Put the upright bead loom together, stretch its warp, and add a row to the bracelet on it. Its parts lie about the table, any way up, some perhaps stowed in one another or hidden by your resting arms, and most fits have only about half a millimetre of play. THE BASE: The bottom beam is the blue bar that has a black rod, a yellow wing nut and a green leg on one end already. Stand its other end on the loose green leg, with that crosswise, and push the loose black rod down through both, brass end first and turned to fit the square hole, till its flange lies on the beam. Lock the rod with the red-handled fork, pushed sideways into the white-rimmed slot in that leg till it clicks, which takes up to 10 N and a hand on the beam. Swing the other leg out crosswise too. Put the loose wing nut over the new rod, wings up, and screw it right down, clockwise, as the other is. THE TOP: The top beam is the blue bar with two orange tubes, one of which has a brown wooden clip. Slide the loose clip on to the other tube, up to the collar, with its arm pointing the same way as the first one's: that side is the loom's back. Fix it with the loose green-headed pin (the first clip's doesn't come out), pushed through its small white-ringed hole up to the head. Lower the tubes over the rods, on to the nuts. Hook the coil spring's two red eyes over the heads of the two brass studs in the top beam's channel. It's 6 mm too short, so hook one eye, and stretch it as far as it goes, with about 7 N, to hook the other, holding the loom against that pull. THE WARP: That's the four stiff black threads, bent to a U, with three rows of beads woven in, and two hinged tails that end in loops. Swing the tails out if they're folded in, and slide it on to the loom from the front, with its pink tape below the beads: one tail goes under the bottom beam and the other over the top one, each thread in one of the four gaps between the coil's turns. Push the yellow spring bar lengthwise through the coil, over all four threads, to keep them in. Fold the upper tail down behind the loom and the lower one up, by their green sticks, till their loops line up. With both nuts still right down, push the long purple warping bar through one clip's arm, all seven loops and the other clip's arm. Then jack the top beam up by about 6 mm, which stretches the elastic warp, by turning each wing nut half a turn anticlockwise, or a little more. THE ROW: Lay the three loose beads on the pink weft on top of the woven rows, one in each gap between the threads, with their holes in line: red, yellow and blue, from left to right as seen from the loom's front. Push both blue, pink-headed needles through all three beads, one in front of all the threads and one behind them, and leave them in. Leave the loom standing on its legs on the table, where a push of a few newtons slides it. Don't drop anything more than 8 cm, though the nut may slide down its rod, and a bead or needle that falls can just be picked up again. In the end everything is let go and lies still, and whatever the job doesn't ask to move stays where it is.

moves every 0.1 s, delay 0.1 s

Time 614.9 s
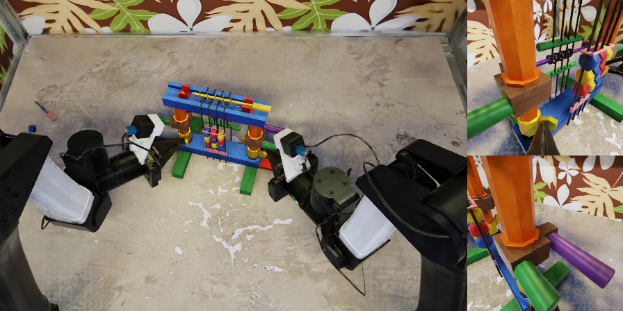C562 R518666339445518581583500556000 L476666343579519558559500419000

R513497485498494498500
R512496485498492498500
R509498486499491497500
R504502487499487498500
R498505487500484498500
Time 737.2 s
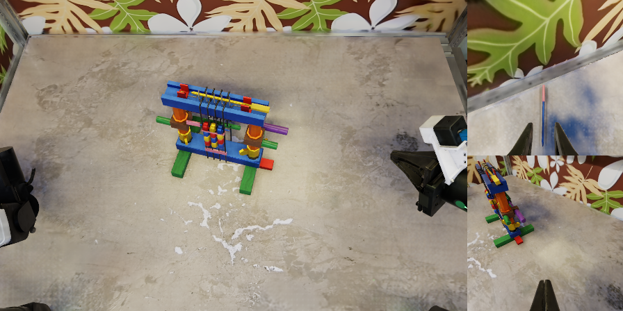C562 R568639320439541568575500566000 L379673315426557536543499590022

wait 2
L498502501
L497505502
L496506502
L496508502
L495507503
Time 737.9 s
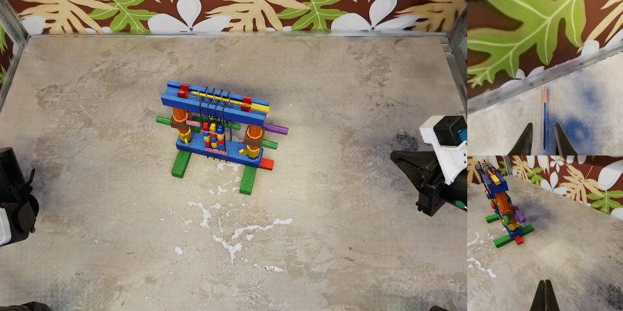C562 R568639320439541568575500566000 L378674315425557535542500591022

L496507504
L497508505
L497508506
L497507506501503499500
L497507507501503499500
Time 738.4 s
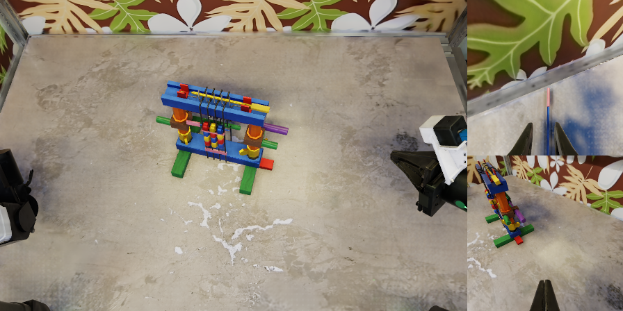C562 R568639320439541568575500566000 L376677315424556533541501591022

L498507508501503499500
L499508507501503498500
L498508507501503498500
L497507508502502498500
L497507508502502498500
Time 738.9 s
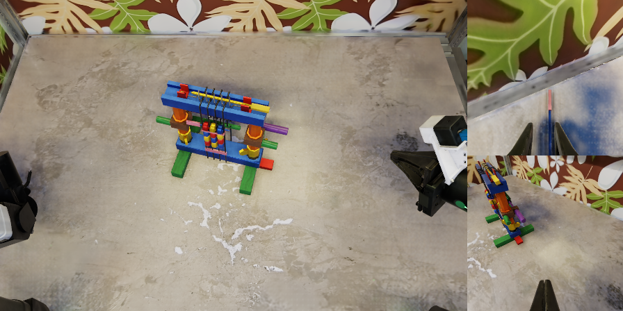C562 R568639320439541568575500566000 L374679315424556533541502591022

L497507509502502498500
L496506511502503498500
L496505511502503498500
L498502511503503499500
L499500511503503499500
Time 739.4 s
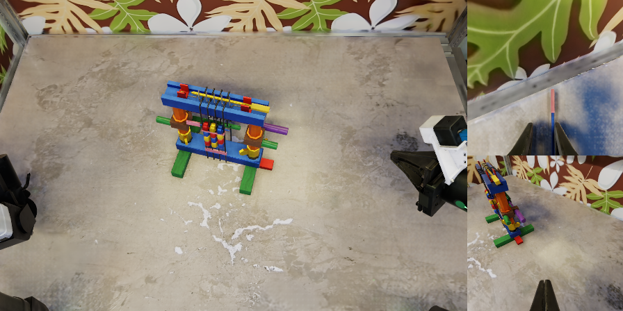C562 R568639320439541568575500566000 L373682315424557533541502591022

L500500510503503498500
L501500509502502498500
L501501509502502498500
L501501508
L501501505
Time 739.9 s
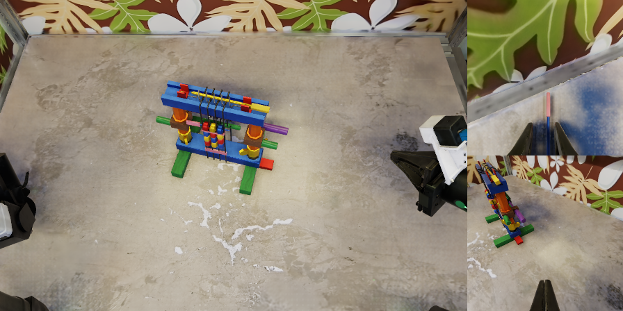C562 R568639320439541568575500566000 L373682317425556535542501591022

L501500503
hold
hold
hold
hold
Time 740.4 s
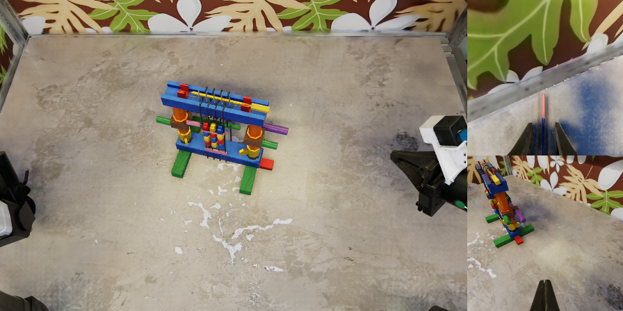C562 R568639320439541568575500566000 L373682318426557536543499590022

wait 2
L500501500
hold
L500502499
L500502499
L500502499
L500502499
L500502498
L500502498
L501502498
L501502498
L501502498
L500502498
L501502498
L501502498
L501502498
L500502498
L500502498
L501502498
L501502498
L501502498
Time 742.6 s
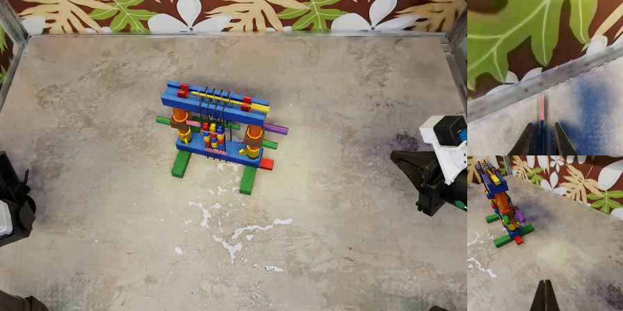C562 R568639320439541568575500566000 L372682318426556536543499590022

L501502498
L501502498
L501501498
L501502498
L501502498
L501502498
L500501498
L500500500500500500500
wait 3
L500500500500500500478
L500500500500500500478
L500500501500501500493
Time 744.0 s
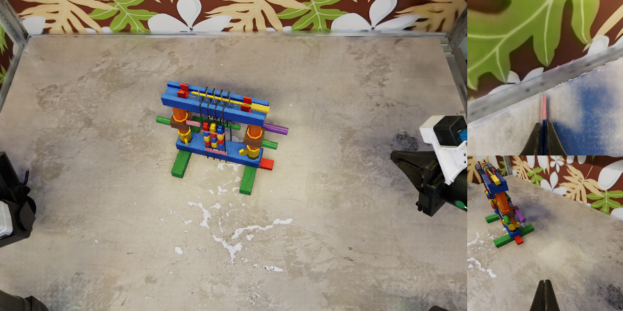C562 R568639320439541568575500566000 L372682318425556536543499590004

L501500502
L501500502
L501500502
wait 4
L507487500500502500499
L513474499500505500499
L519467498500509500499
L520461501502512501499
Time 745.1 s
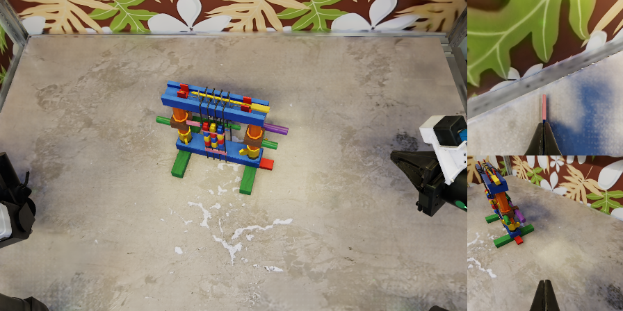C562 R568639320439541568575500566000 L375680317427558537546500589002

L513472502502509502499
L507484501500506502499
L502492502500503502499
L499491503
L498487505503500503499
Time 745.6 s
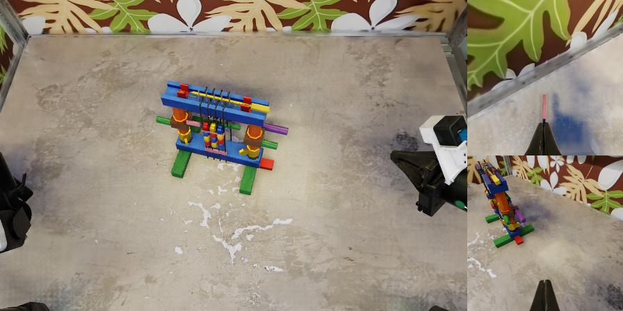C562 R568639320439541568575500566000 L380675316432560543554501584002

L497486506504499503499
L497486506504499503499
L496486506504499503499
L496489505503499503499
L496492504503499502499
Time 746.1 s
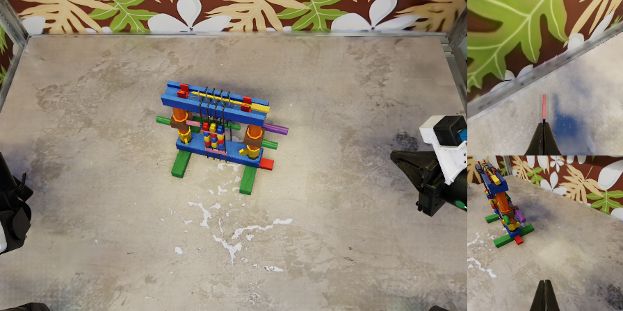C562 R568639320439541568575500566000 L380674316432559544555500584002

L496494503
L497495503
L497495503
L498496502
L499498501
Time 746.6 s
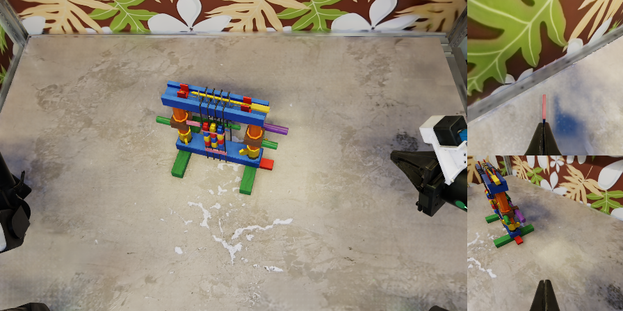C562 R568639320439541568575500566000 L380672317431557545554500584002

hold
hold
hold
hold
R486497496503500498500 L512493498499505500499
R471494493506499495500 L523486496499511500499
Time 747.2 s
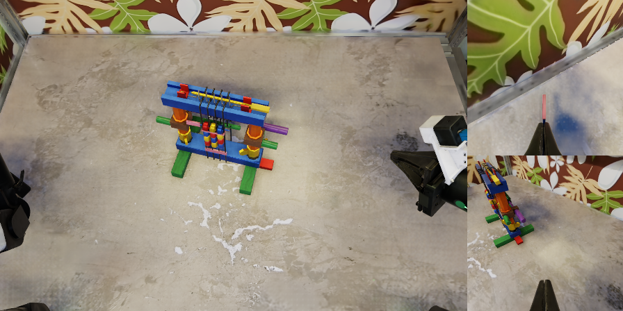C562 R568638320439541568575500566000 L379671318431556546554499584002

R464492491508498494500 L531483494498514499499
R465490493512500491500 L538491490494519498499
R469492497514502489500 L543502487489523497499
R481495500511504492500 L534514487487519496499
R485493503513505491525 L534515487487521496499
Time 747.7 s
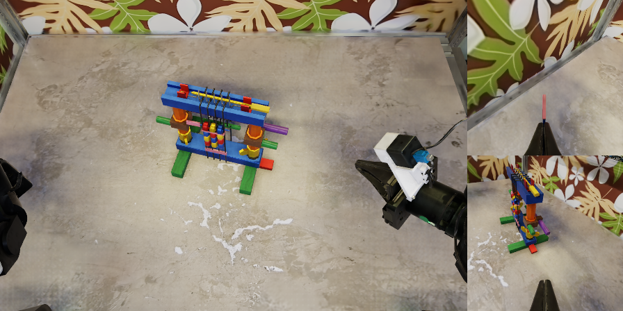C562 R550635313435538566566483574000 L389657318438548561568495573002

R485491505516505489525 L536516488487523496499
R475490500519502487517 L542511488488527497499
R476488501521502486500 L545509490489530497499
R480485504523504486500 L545513490488530497499
R481484505524504485500 L544515490488531497499
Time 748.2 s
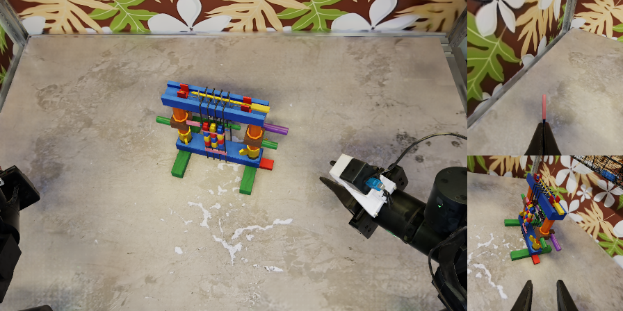C562 R538633309435534568557462573024 L400652316454550574584498553002

R481484505525504485500 L544513491489531497499
R481485505525503485500 L544510492490532497499
R481487506526503486500 L544507493491532498499
R481487505526503486500 L544503494492532498499
R479487503526502487500 L543499495494531498499
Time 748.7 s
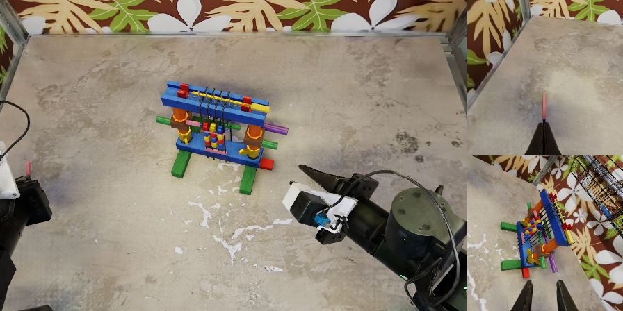C562 R526630307436528572542435563024 L413652314480555581597502523002

R478486502527502488500 L543498494495531497499
R478488501527501489500 L543499493495532497499
R477487500527501489500 L544498492495532497499
R475488499527501490500 L544497491495532497499
R473488498527500490500 L543496491495532497499
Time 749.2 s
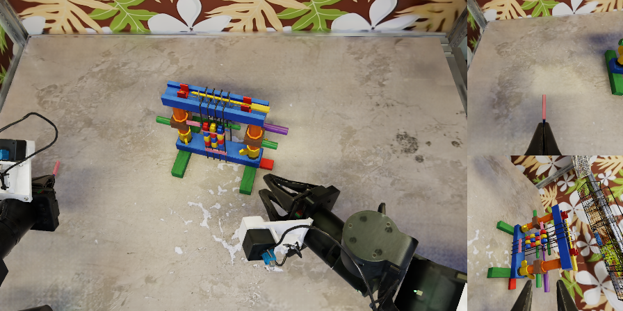C562 R514633304436522573521414545024 L425649313507557582599503490002

R471492496527500491500 L543497490495532497499
R469492495527500491500 L545497489495532496499
R467494494525499493500 L546496488496532496499
R466493493524500495500 L545495487496532496499
R477484498519501500500 L534497489496524496499
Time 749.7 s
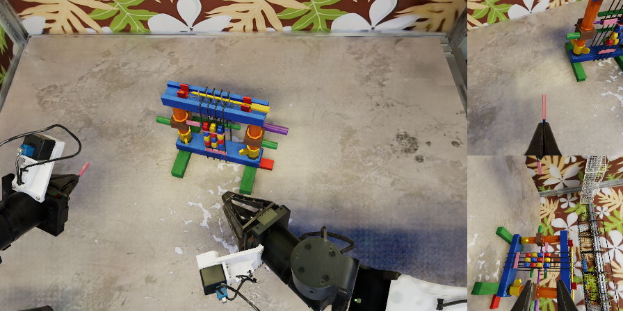C562 R499640300433517572498402522024 L437646312532560573590503458002

R477479498515502504500 L534496488496524496499
R477477499512503507500 L537495487496526496499
R481481498509503507500 L543492486496529495499
R491485500506503505500 L545491485496530495499
R500483503504504506500 L547491484495530495499
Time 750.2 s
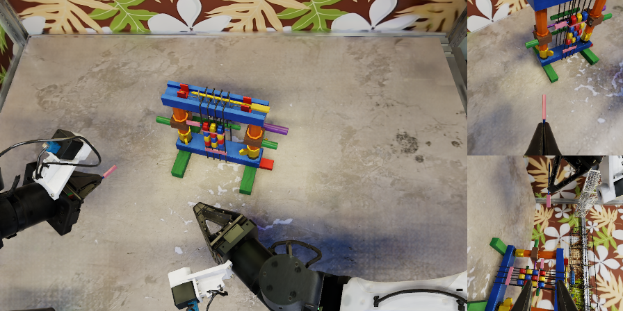C562 R490642297431511572493401509024 L448643310551562560575503434002

R500483503503504506500 L548490483495530495499
R500484503503503506500 L547490483495528495499
R499485502503503506500 L543490483495525495499
R499488502502502505500 L537491484495521496499
R499493501501502503500 L526494486495515496499
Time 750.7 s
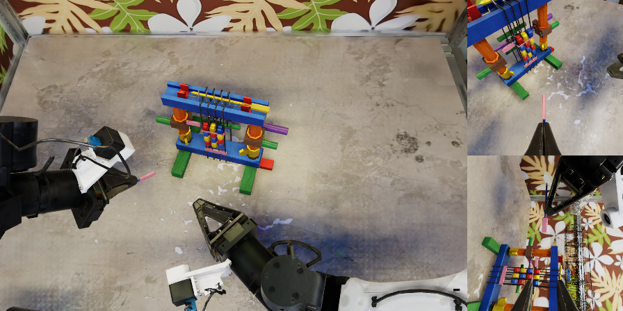C562 R490638298433506574497400506024 L464640308567563539549501413002

L521496487495511496499
L519497487494509496499
R500503500 L520497487494508496499
R500503500 L519497489494507496499
R500502499 L516497490494506496499
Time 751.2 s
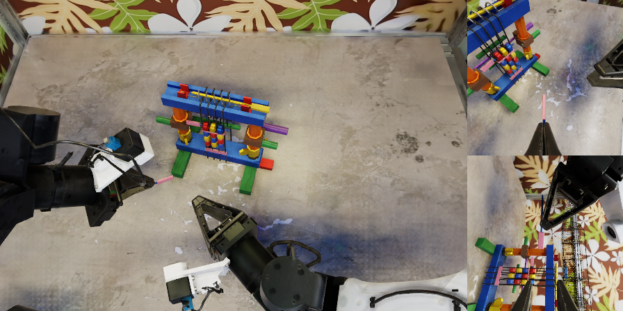C562 R490637298434504575499400505024 L471638306571563531539502408002

R500502499 L514497493494505496499
R500502499 L514497494494504497499
R500502500 L514497493494504497499
R500502500 L512497494495504497499
R500502500 L508498496495502497499
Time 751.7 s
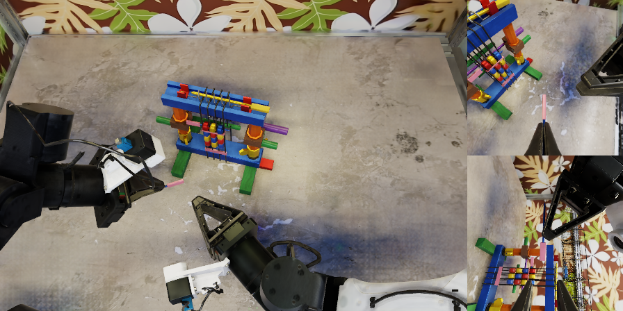C562 R490637298434504575499400505024 L475637304573563527535500406002

R500502500 L506500497496502497499
R500502500 L506500496496502498499
L506500496496502498499
L505500496495502498499
L504500496496501498499
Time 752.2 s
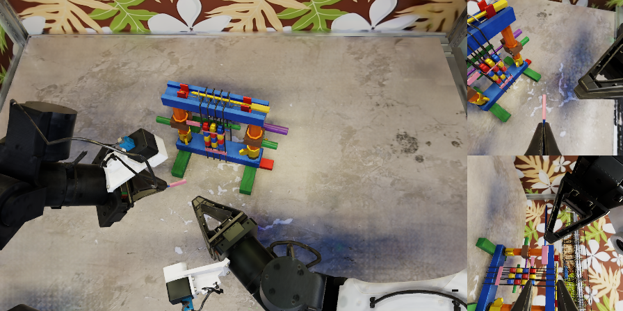C562 R490637298434505575499400505024 L476637304574563526534499406002

L503500496497501498499
L502499495497501498499
L502500496
L501500497
L500501498
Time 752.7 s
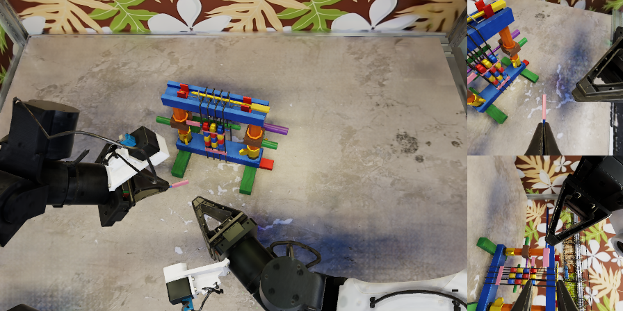C562 R490637298434505575499400505024 L477636304575562524534496406002

L500501498
hold
hold
hold
hold
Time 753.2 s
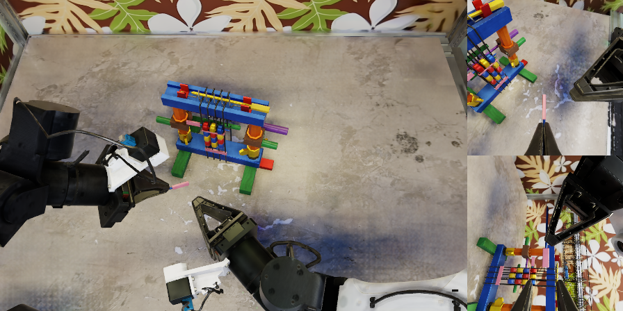C562 R490637298434505575498400505024 L477637303575562523533495406002

R499500502
R497500505499500500500
R497500506
R495499507498500501500
R494499508
R493499507498499502500
R493500506498499501500
R493499506497499501500
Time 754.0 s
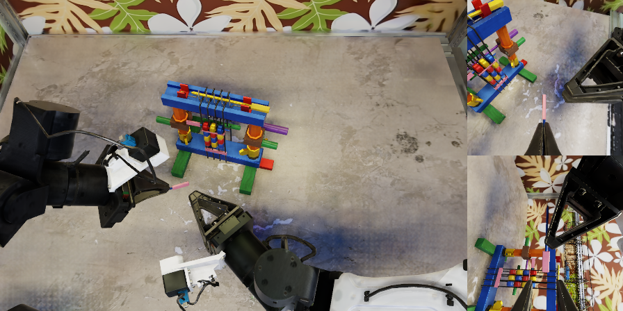C562 R488637301434506575498400506024 L477637303575562523533495406002

R494499505498499501500
R494499506
R493501507
R493501506
R493499506
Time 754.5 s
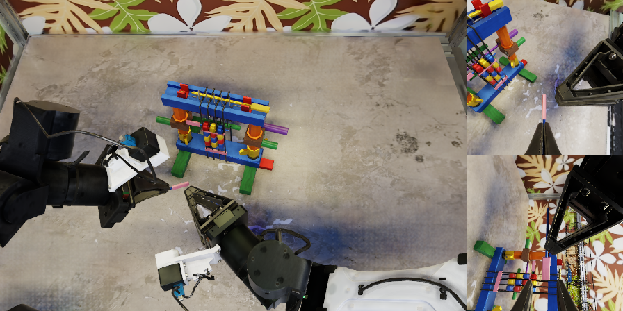C562 R486638303434507575498400508024 L477637303575562523533495406002

R493499506
R494498506
R493499507
R493499507
R493499506
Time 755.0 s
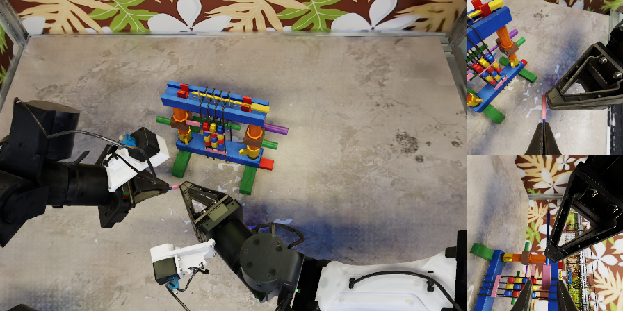C562 R484638305434507575498400508024 L477637303575562523533495406002

R496498504
R497498502
R498499502
R498498502
R498498502
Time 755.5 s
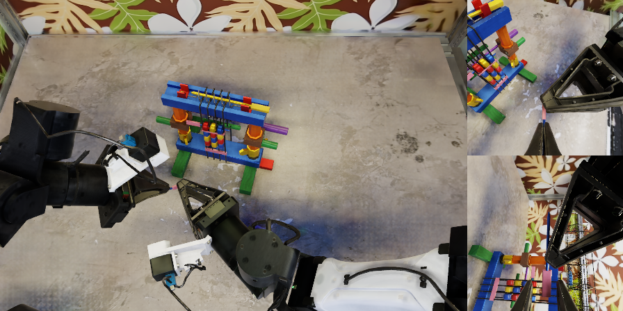C562 R483638306434507575498400508024 L477637303575562523533495406002

R499498501
hold
hold
hold
R500501500499500500476
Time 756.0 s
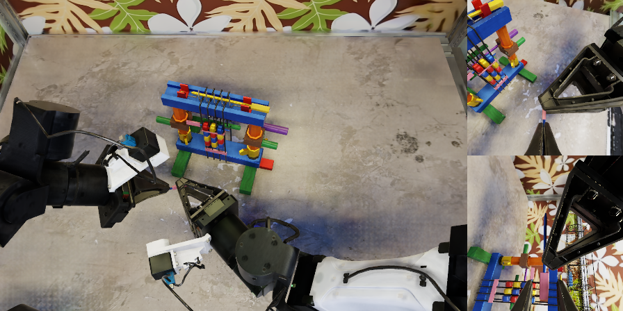C562 R483637306434507574499400508024 L477637303575562523533495406002

R500501500499500500476
R500500500500500500491
R500500500500500500493
R500500500500500500493
R500500500500500500493
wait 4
L500500500501500500518
L500500500501500500518
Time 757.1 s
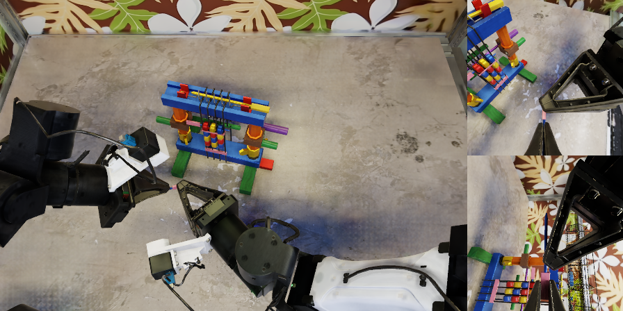C562 R483638306434507574499400509008 L477637303575562523533495406004

L500500500500500500514
hold
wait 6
L492494497
L485487494
L473481494501498500500
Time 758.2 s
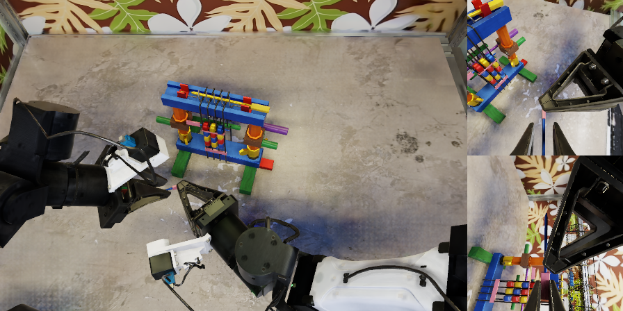C562 R483638306434507574499400509008 L476637303574563523534495406019

L466473495502498498500
L469475494502499497500
R509502501500502500493 L469485498503496495500
R519506503500503500493 L469493503504492493500
R521507503500504500493 L474496504504492493500
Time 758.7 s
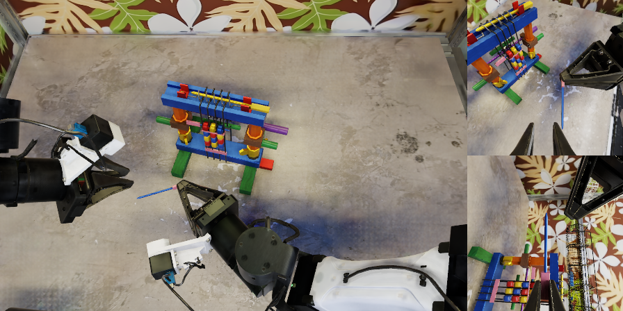C562 R483638306434508575499400509008 L462630305572561533544498410019

R532509504500508500493 L478502507504490492500
R538504505501512502493 L479505511506489491500
R537500505502513503493 L483504511506490492500
R542499510502517504493 L480502517508487491500
R545499514502520504493 L479502521509485491500
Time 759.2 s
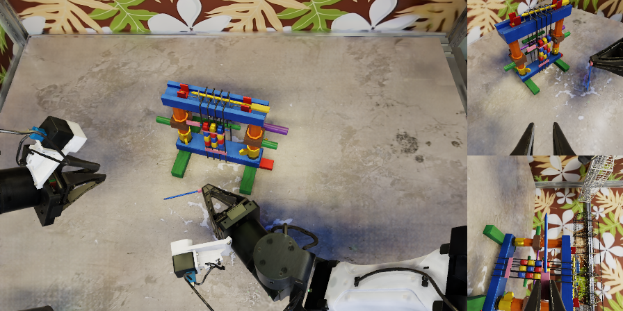C562 R493645308441511580496401511008 L451634309568555549559498419019

R540499513502518504493 L482502518508487492500
R541498516502519503493 L480504521508488492500
R542499518503520503493 L477505526509488492500
R539501517502518502493 L477506524508489493500
R538503520502518501493 L486501517506494495500
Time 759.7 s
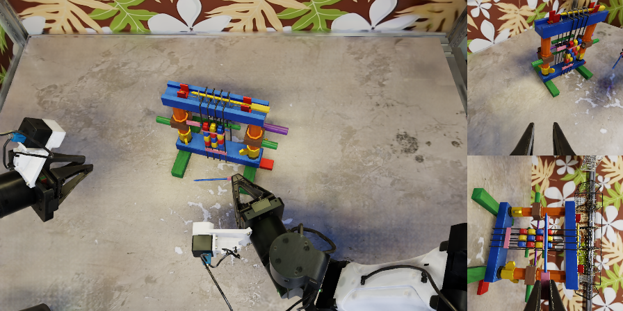C562 R506646314458509591499400510008 L442639316561547564573498432019

R534505522501517501493 L495493510507498497500
R532506522501516500493 L499491506506500498500
R525504520501513500493 L500494503503500498500
R517501517501510501493 L500496501502501498500
R511498515501508501493 L500496500
